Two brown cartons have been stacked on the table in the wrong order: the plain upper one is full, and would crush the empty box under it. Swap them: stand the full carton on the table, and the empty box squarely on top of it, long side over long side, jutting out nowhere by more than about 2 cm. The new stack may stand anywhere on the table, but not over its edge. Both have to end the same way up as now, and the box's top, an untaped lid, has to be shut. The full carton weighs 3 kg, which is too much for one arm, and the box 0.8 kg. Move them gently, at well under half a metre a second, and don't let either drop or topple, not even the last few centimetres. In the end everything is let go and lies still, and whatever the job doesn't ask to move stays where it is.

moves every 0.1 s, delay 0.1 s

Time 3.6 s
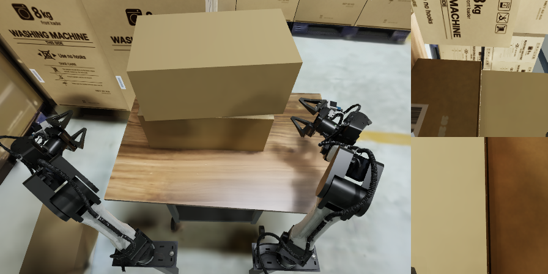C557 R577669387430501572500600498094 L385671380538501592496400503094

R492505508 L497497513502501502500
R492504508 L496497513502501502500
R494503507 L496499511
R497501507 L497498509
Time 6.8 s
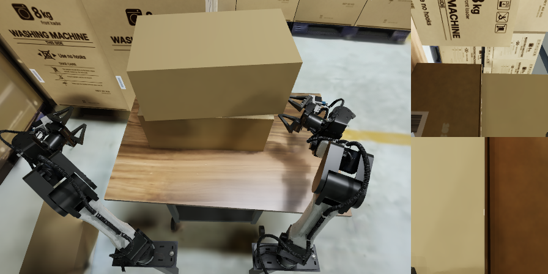C557 R567669391425500566500600500094 L384671385540501592498400502094

R488503495
R488503494
R488503494
R488503494
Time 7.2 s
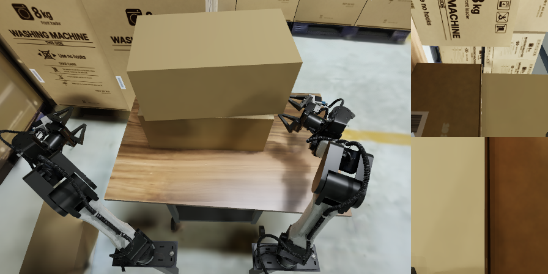C557 R567669392426500567500600500094 L384671385540501592498400502094

R488503493
R489503493
R489501493499497500500
R489500493500496500500
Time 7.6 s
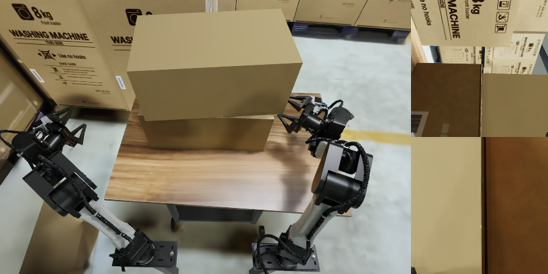C557 R567670392427501569499600499094 L384671385540501592498400502094

R490500493500496500500
R490500494500495500500
R491501493500495499500
R491500493500495499500
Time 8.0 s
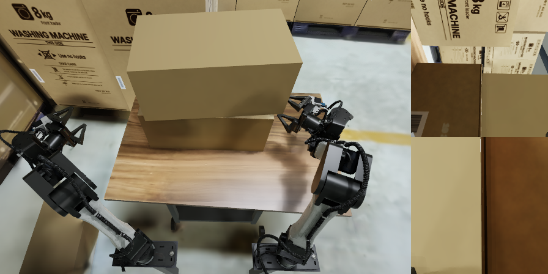C557 R567670392428501569499600498094 L384671385540501592498400502094

R487499491500493499500
R483497488500491499500
R479495485501489499500
R475494482502486499500
R471492479503484498500
R468491477504482498500
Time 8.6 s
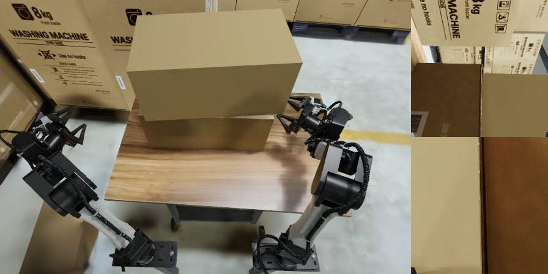C557 R566670392428501569498600497094 L384671385540501592499400502094

R466489475504480497500
R463488473505478497500
R459488473506477497500
R455489474507476496500
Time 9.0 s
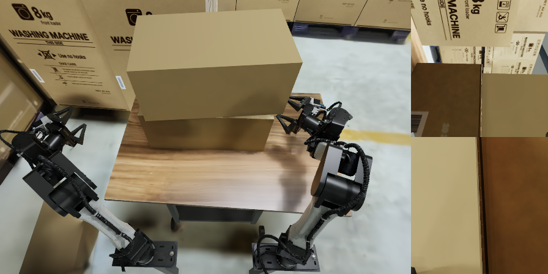C557 R566670391428501570497600494094 L384671385540501592499400502094

R448489474507473496500
R441489474508470496500
R436489470508469496500
R436489467509469496500
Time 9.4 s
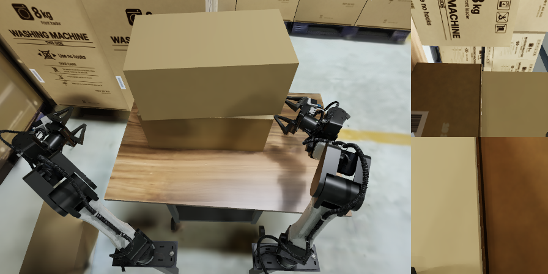C557 R562670390425501566496600493094 L384671385540501592499400502094

R443489464510473495500
R451488462510476496500
R456487462510478496500
R460486463511479496500
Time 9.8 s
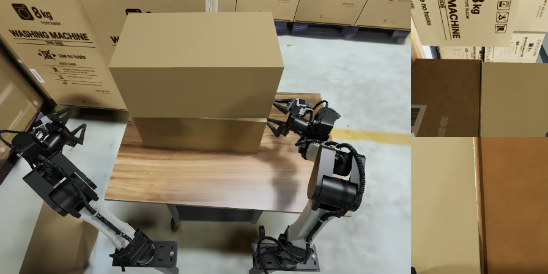C557 R553670386419501559498600495094 L384671385540501592499400502094

R461486465510480496500
R462486465510480496500
R463486466509480496500
R464487467509481497500
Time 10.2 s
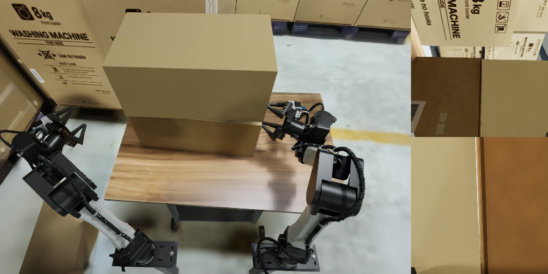C557 R548670382417501556499600496094 L384671385540501592499400502094

R464487468509481497500
R465487468508482497500
R466487469508482497500
R466487469508482498500
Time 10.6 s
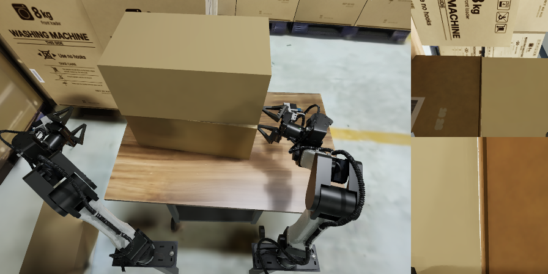C557 R544670379415501553499600497094 L384671385540501592499400502094

R467488470508482498500
R468488470507483498500
R467488470507483498500
R466488469507483498500
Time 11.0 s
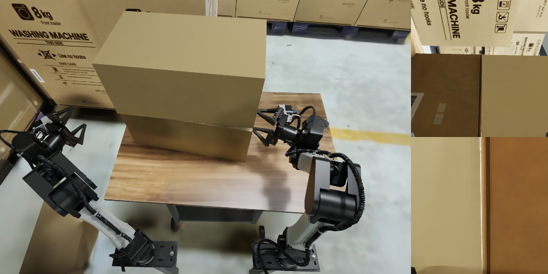C557 R540670375413501550500600498094 L384671385540501592499400502094

R466489470507483498500
R467489471507484498500
R467489472506484499500
R467489473506485499500
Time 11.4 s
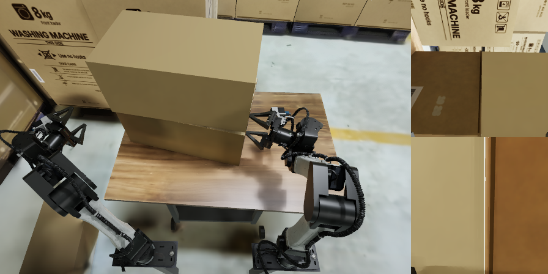C557 R533669370410501544500600499094 L384671385540501592499400502094

R466490474506485499500
R465490474506485499500
R465490475506486499500
R465490477505487500500
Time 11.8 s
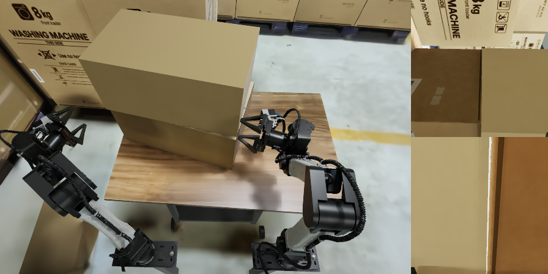C557 R525669365407500536500600500094 L384671385540501592499400502094

R466491480505488500500
R466492484504490500500
R467491488504495501500
R468491492504501501500
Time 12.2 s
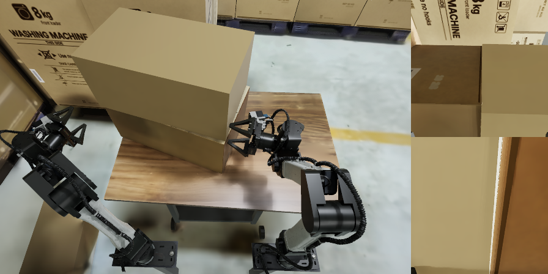C557 R516669360404500526501600501094 L384671385540501592499400502094

R468491493503505501500
R469491495503509501500
R470492498502511501500
R471493500502512501500
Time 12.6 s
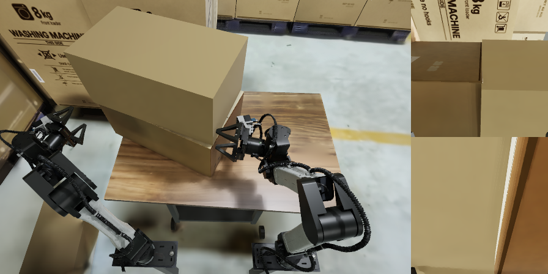C557 R505668355403500525500600502094 L384671385540501592499400502094

R473493503502513501500
R474494506502515501500
R475494508502515502500
R478494511502516502500
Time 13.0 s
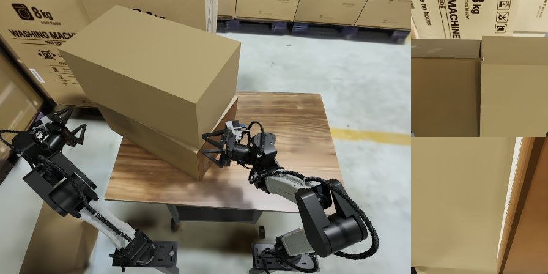C557 R495668350404500528500600501094 L384671385540501592499400502094

R500500500500500500500
R500500500
R513500505
R512500508
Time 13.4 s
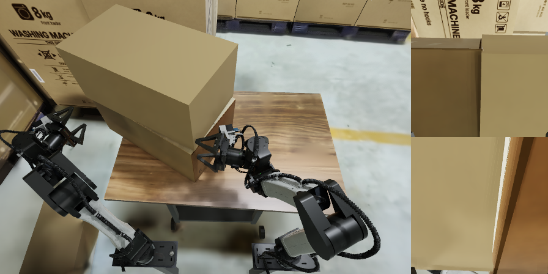C557 R491669346403500526500600501094 L384671385540501592499400502094

R513499510500503500500
R512499512500504500500
R511499512500505500500
R511498512500505500500
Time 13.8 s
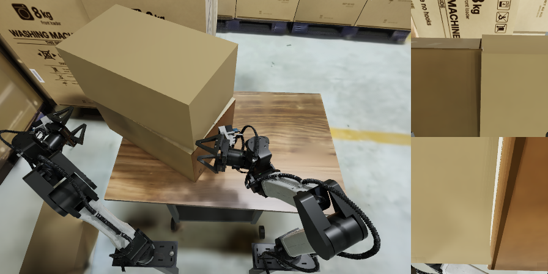C557 R491669345403500523501600501094 L384671385540501592499400502094

R512498513500505500500
R510498511500504500500
R505498507
R501497503
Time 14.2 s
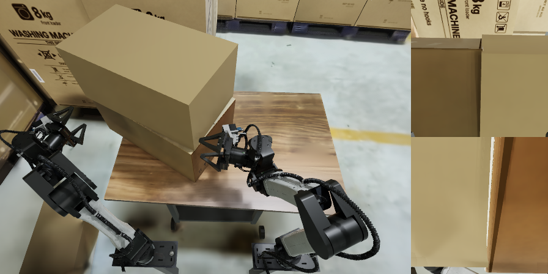C557 R494669348404501527501600500094 L384671385540501592499400502094

R500497501
R500497501
R505498500
R511499499500501500500
R522499503
R530500505
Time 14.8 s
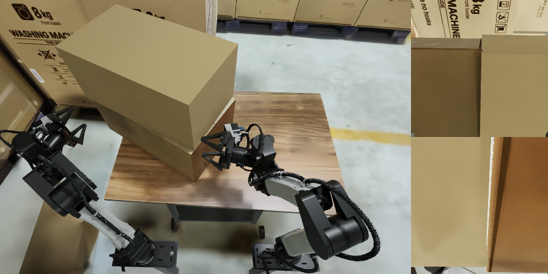C557 R496669349404501528501600500094 L384671385540501592499400502094

R532502513
R530503519499497500500
R520503517499496500500
R518501523499495500500
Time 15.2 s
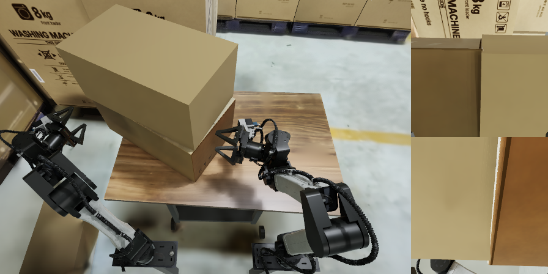C557 R507668355405500532501600500094 L384671385540501592499400502094

R518498526500495501500
R522496532500496501500
R523498534
R522497534
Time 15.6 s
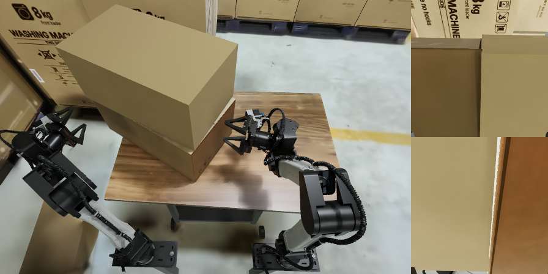C557 R515667364405500531500600500094 L384671385540501592499400502094

R521498534500497500500
R522501535
R522504535498498500500
R523507536496498500500
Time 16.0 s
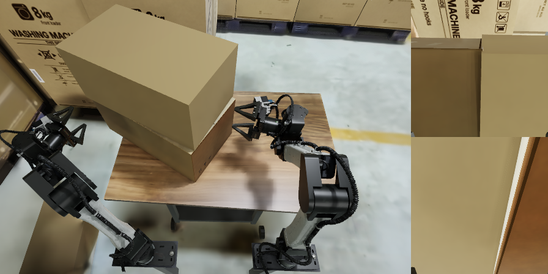C557 R523664376405499530500600504094 L384671385540501592499400502094

R523510537495499500500 L503500502500501500500
R523511538494499501500 L505500503
R523512538494499501500 L506500504500502500500
R521515539494499501500 L511500506500503500500
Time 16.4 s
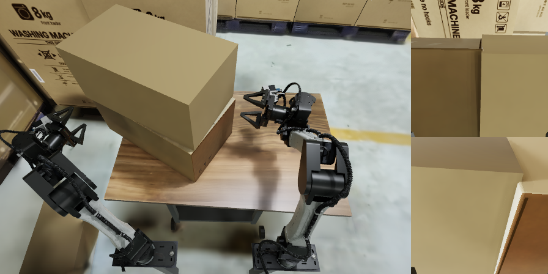C557 R531663388405499530501600506094 L384671385540501592499400502094

R520516540493499501500 L514500508500504500500
R518517540493499501500 L516500508500504499500
R503519540492499501500 L517500509500505500500
R489520539492499501500 L517500509500505500500
